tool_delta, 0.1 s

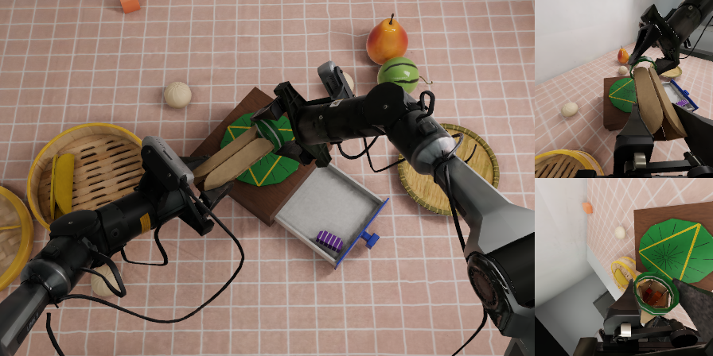R -9 773 394, -73 65 20, 48 70 -53, 60. L -94 770 320, 68 44 58, 65 0 -76, 50. Camera 941, -2 93 38, 100 2 0

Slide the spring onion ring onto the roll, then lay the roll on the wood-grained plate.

R515501498501502501489 L499497500501500499495
